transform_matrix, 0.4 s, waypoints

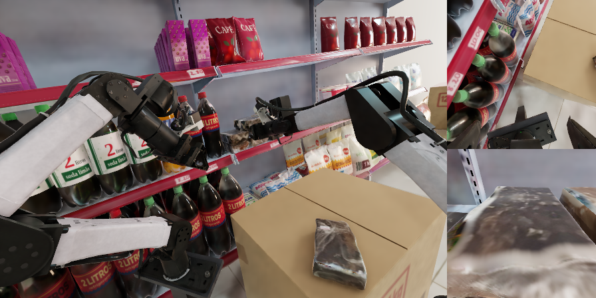R 520 174 631, 64 74 -23, 76 -65 0, 72. L 121 263 659, 55 -18 -82, -31 -95 0, 92. Camera -252 -8 827, 87 40 -30, 36 -92 -18
right matrix: 0.151 0.757 0.636 0.520 0.177 -0.654 0.736 0.174 0.972 0.001 -0.233 0.631; gripper: 0.072
left matrix: 0.779 -0.306 0.547 0.121 -0.250 -0.952 -0.177 0.263 0.575 0.002 -0.818 0.659; gripper: 0.092

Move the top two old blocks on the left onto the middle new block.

right matrix: 0.178 0.752 0.635 0.520 0.204 -0.659 0.723 0.174 0.963 0.001 -0.271 0.639; gripper: 0.089
left matrix: 0.780 -0.304 0.546 0.121 -0.245 -0.953 -0.180 0.263 0.575 0.007 -0.818 0.658
